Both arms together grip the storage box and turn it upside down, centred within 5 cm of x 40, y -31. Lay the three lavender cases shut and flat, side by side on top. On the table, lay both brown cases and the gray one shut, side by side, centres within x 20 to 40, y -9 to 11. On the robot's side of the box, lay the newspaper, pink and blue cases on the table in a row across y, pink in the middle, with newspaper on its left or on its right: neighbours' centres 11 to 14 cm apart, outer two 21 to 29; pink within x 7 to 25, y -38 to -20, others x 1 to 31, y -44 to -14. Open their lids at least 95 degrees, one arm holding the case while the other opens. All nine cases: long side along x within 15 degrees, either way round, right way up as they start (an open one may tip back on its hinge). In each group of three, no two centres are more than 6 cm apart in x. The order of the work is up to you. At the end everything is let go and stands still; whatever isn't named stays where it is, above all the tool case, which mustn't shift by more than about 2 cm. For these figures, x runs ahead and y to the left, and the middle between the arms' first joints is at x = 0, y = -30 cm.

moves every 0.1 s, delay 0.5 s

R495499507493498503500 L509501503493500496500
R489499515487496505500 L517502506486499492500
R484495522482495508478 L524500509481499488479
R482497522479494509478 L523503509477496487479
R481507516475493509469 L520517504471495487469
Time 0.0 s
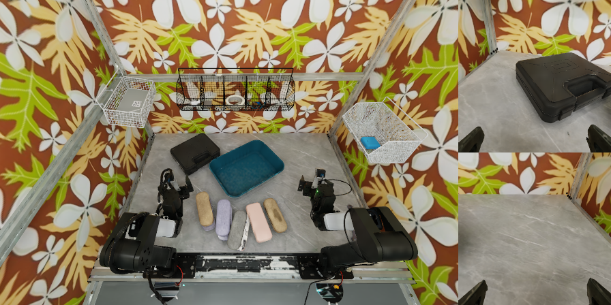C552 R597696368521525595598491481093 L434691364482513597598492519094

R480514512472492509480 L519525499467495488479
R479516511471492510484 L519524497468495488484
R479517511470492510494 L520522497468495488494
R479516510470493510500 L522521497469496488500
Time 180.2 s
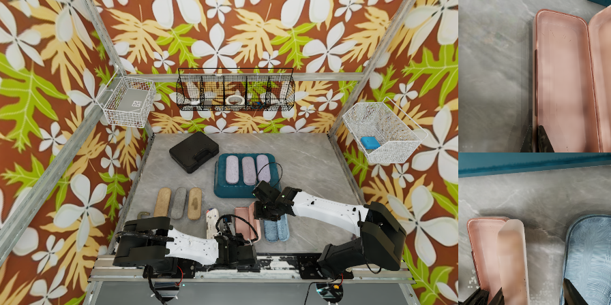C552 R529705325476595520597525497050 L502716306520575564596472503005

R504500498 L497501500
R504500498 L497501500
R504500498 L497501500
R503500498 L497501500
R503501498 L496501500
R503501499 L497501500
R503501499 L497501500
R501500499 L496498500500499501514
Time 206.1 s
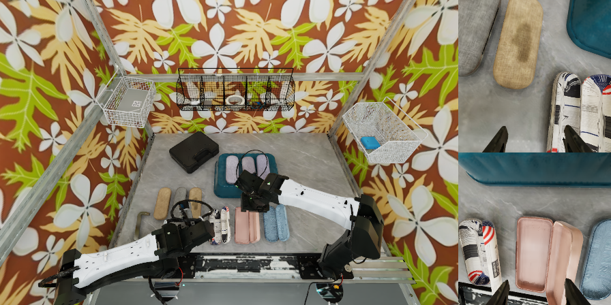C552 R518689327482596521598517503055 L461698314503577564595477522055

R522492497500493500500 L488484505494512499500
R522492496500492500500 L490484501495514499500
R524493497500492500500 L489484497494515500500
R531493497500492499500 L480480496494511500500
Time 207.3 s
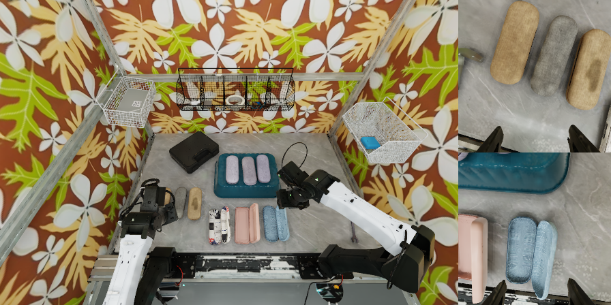C552 R554683328491596525599508507058 L431686318487588546594496533059

R517495500500490502500 L502488503503509498500
R513495500500489502500 L505490507504509497500
R510497502500489503500 L508492510505509497500
R511497503501490503500 L508493510505508496500
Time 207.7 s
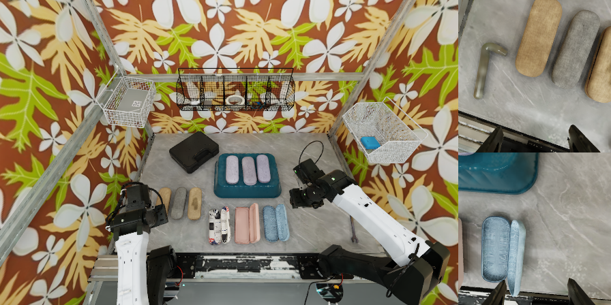C552 R566681329495596526600504507058 L424682313484590540594502534059

R508497503502490504500 L508492511506507497500
R502497503502490504500 L508492511506506497500
R498497504502491505500 L508492512506506497500
R495497505502491505500 L507492511506506497500
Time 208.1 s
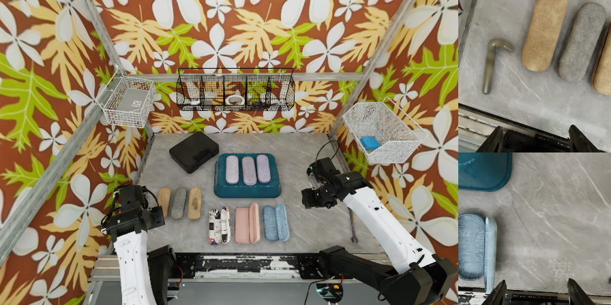C552 R577680328498597526600500508058 L423681311483591538595504532059

R494498505502492505500 L507492511506506497500
R494498505502493505500 L507492511506506497500
R495498505502493505500 L507492512506506497500
R495497506502493505500 L507492512506506497500
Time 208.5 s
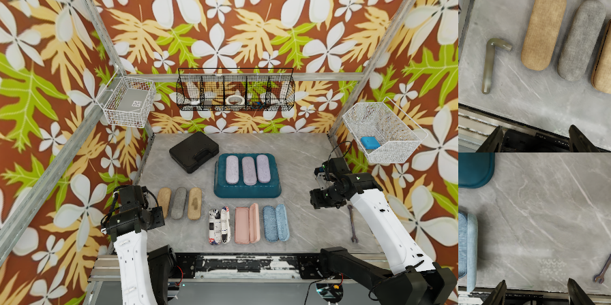C552 R585680328500597526600497509058 L423681311484591538595504531059

R493497506502493506500 L507492512506506497500
R490497506502494506500 L507492512506506497500
R487497506502494506500 L507492512507506497500
R486497507502494506500 L507493511506505497500
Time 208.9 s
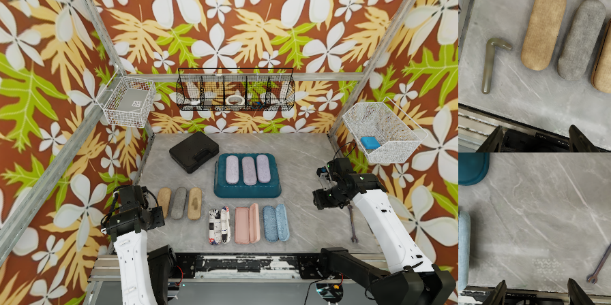C552 R588680328500597526599497511058 L423681311484591538595504531059

R486497507502495506500 L505494509505504498500
R486497507502495506500 L503495508505503498500
R486497507503495506500 L503495508505503499500
R486497507503495506500 L503495508504503499500
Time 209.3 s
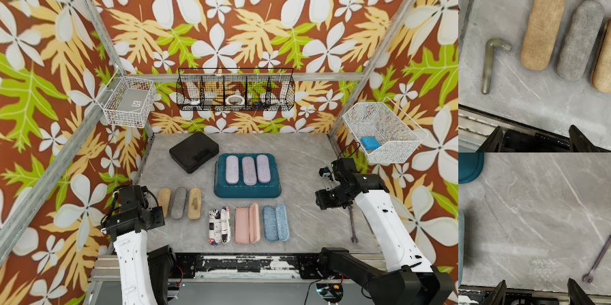C552 R591680328501597525599496512058 L423681311485591538595503530059

R486497507502495506500 L502495507504502499500
R486497507502495506500 L502495507504502499500
R486497507503495506500 L502495507504502499500
R486497507502495506500 L502496507504502499500
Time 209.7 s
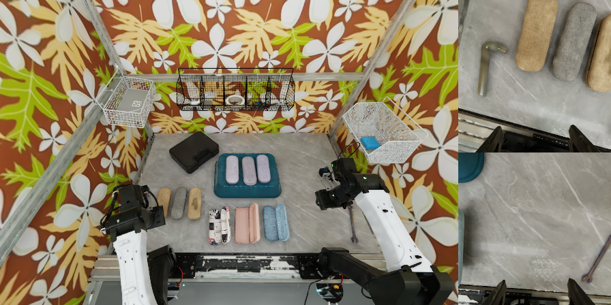C552 R591680327501597525599496513058 L424680312487591540596501528059

R486497507502495506500 L502496507504502499500
R486497507502495506500 L502496507504502499500
R487497507503495506500 L502496507504502499500
R487497507503495506500 L502496507504502499500
R489497507502496506500 L502496507504502499500
R489497507502497505500 L501496505503501500500
R490497507502497505500 L500497503
R490497507503497504500 L500498502
R491497507502497504500
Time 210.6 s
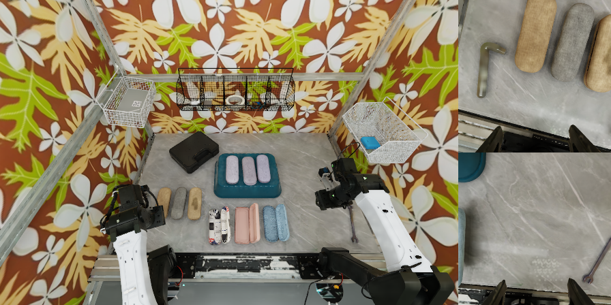C552 R590680327500597525599496513058 L424680312488591540596501527059

R490497507502497504500
R491497507502498504500
R491497507502498504500
R491497507502498504500
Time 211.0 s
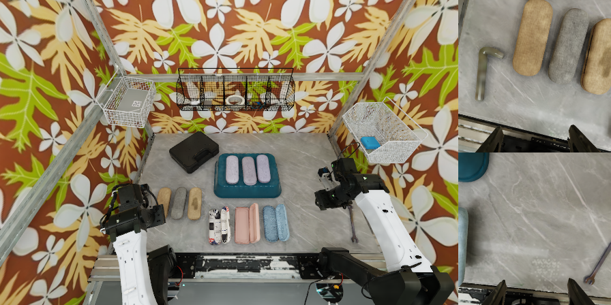C552 R590680327499597525599498514058 L424679313489590542597500526059

R491497507502497504500
R491497507503497504500
R492497507503498504500
R493497507502498503500
R493497507502498503500
R493497507502498503500
R493497507502498503500
R493497507502498503500
R493497507502498503500
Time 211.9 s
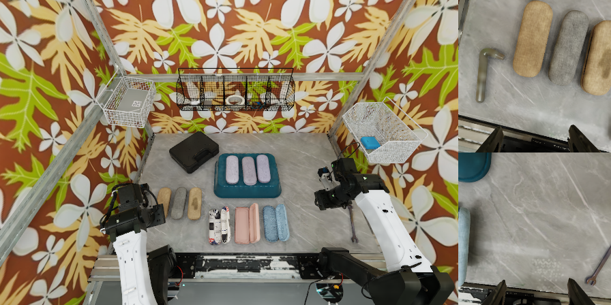C552 R589680327498597525599499515058 L424679314489590543597500526059

R494497507503498503500
R496496506503499502500
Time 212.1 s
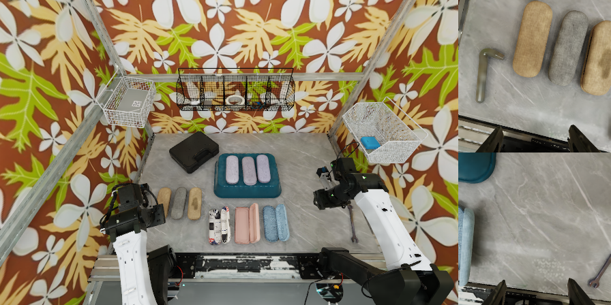C552 R588680328496597525599501515058 L424679314489590543597500526060

done
